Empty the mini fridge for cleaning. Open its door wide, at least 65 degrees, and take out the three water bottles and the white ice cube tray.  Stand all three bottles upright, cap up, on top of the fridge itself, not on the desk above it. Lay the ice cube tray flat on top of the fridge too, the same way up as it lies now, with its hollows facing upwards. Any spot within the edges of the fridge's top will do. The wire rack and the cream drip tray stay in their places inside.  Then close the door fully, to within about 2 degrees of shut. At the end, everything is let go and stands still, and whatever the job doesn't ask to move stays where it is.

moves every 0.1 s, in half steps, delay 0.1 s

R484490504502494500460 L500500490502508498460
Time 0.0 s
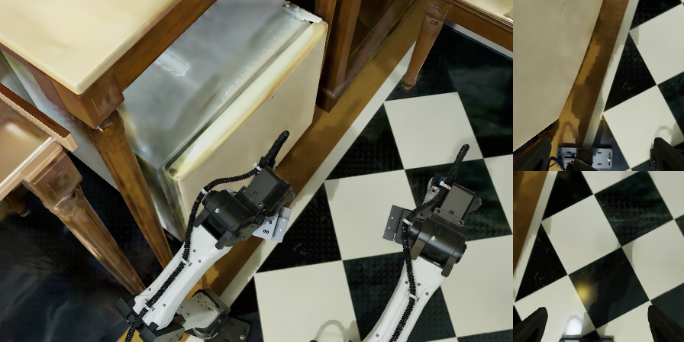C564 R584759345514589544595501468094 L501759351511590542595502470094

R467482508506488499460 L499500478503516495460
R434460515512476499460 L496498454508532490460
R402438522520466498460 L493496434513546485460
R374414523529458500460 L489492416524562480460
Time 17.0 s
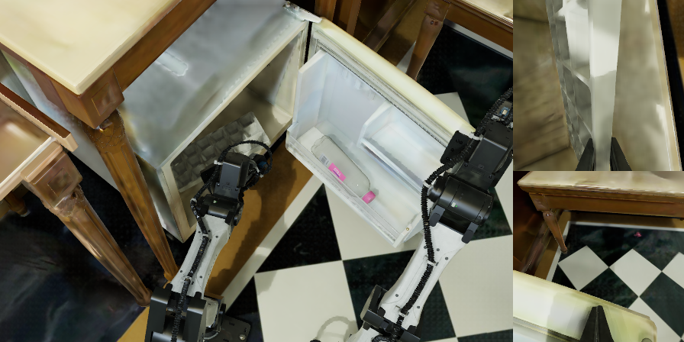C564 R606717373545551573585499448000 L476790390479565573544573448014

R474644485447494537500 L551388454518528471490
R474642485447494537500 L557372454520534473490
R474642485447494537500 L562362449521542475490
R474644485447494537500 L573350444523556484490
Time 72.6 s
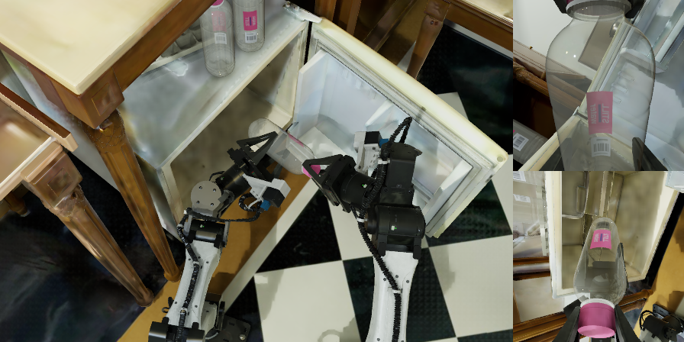C564 R525726363430541559540590486030 L512736381575472560546587482054

L500494498504500499460
L498494498504500499460
R498502500500500500540 L498494498
R498502500500500500540 L500494498
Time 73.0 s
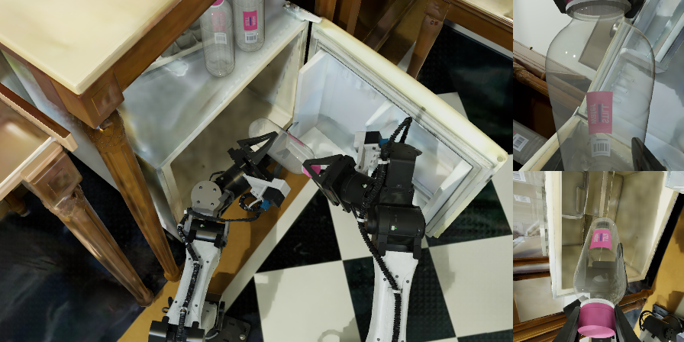C564 R525726363430540559541590486036 L513736382575472560546587483053

R500504500498500500540 L499494496
R500526502488502501514 L497484488508500498490
R501534506482502502508 L497480488510500498490
R502536508482502502500 L497480486508500498490
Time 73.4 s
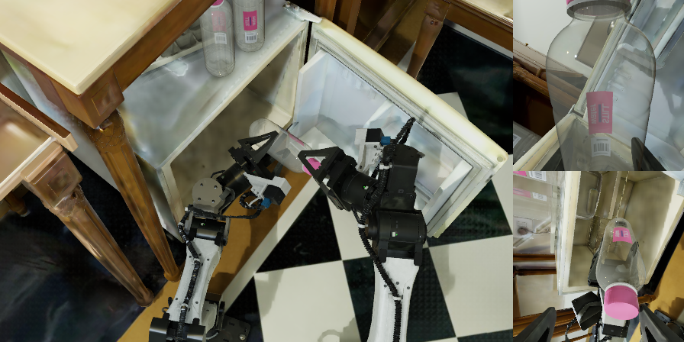C564 R524722362429536561541591493080 L513738383575474560546587480053

R504536507482502502500 L497482488508500498490
R501534506484502502500 L497482488508500498490
R501534506484502502500 L500484490508500498490
R501528506486502501500 L500486492506500499490
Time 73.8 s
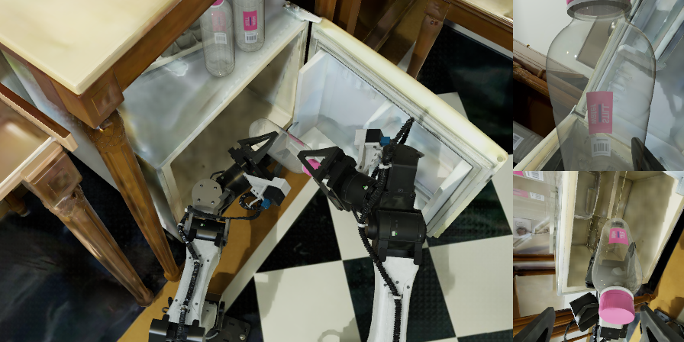C564 R524724362429538560541591491080 L513737382575473560546587481053

R503518505490502500500 L499490494
R503510503494502499500 L500492498
R502504502 L500494498
L500498500
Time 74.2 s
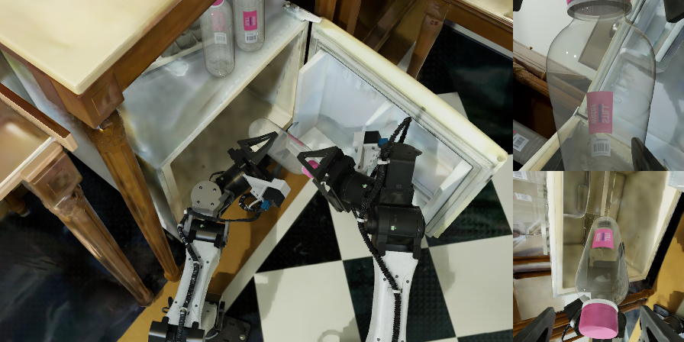C564 R524726363429540558540591486080 L513736381575472560546587483053

hold
R513490493
R521484485
R537474471
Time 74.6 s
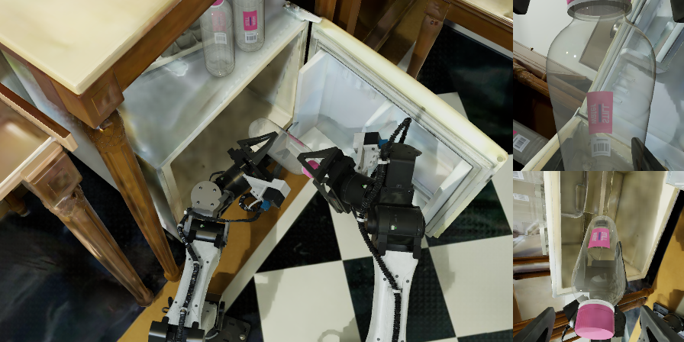C564 R526727362430541558540590483080 L513736381575472559546587483053

R544462457506498499500
R534464453506494501500 L498490502492498494490
R520472454504490501500 L498480502487496487490
R512484471507492494460 L494458501469494470490
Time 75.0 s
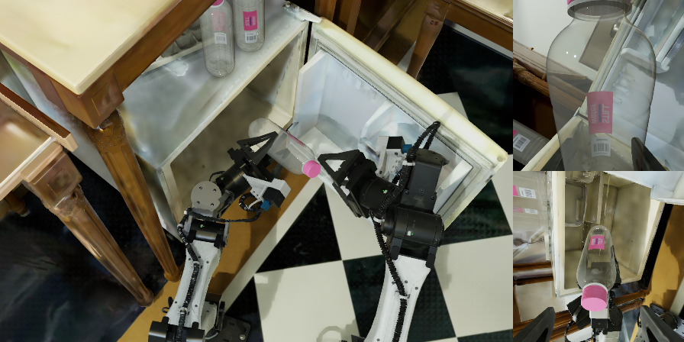C564 R534722358434542562541590483080 L513735381574471560547586483053

R515486484512496489460 L493442504453492455490
R534482498523506474460 L483418506440490442490
R556474510532516460460 L473406508429488432490
R587468521538528440469 L459400509422486426490
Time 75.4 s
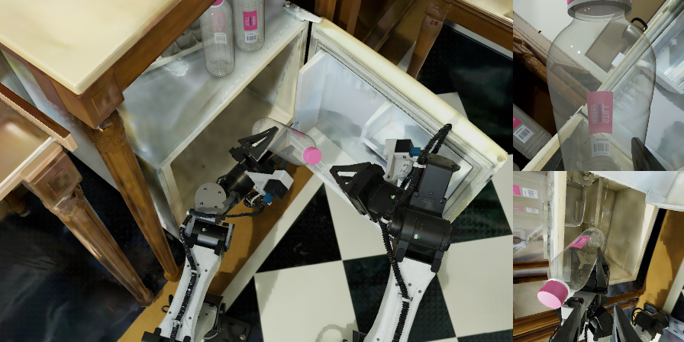C564 R539721357439544566547587486008 L513724379566468568565569469053

R607462529543536427493 L451404511417486423490
R627456537543540416500 L437400510418484420490
R641454544542542413500 L428396510420482418490
R654446547538544407500 L413394516432472427490
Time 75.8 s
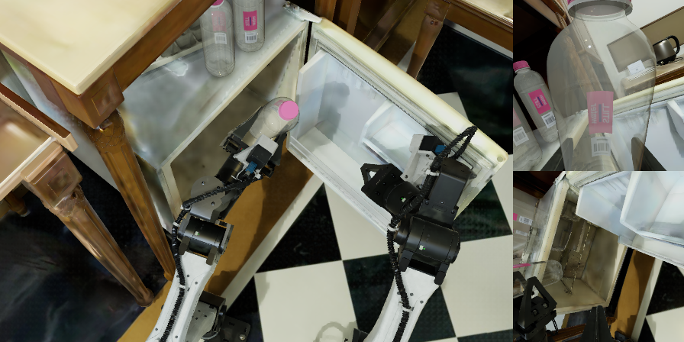C564 R555718361468548581571570487000 L505702377548469582587527460053

R663442549534546404500 L405402526443462437490
R673436549527550402500 L385432547454444459490
R681430547523552401500 L369460563462428476490
R675430540518550408500 L358506588462416494490
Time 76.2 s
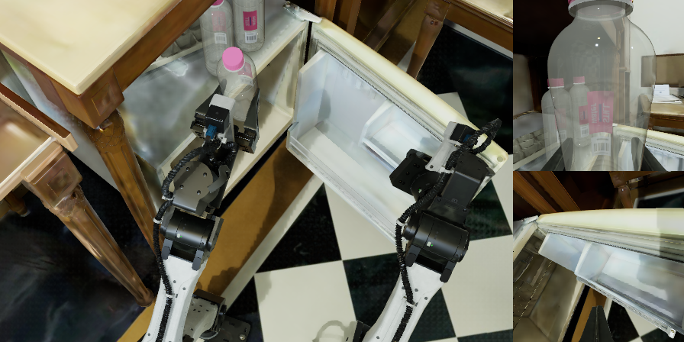C564 R577715368506547588589538474000 L489678378518471594598497481053

R666432534514550417500 L359540604462414503490
R635436525511540432500 L390566603464432506490
R606436517512534444500 L418576592471450507490
R569438507513522458500 L458574559480472504490
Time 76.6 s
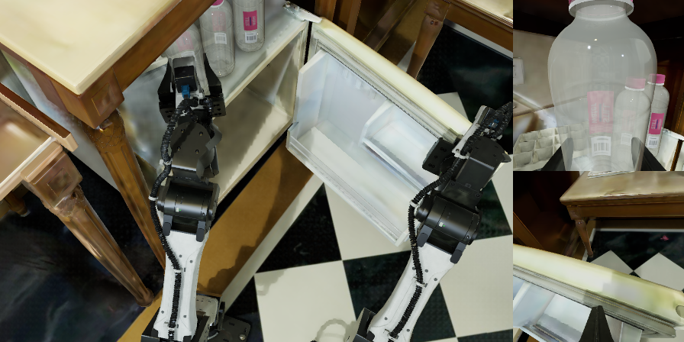C564 R598713373536542583589510457000 L469683392477486596597496522053

R543440500514514470500 L482570531491488504490
R526446498514508478500 L498560517
R520452499514506482500 L501538506
R516458500513506485500 L503510495513504501490
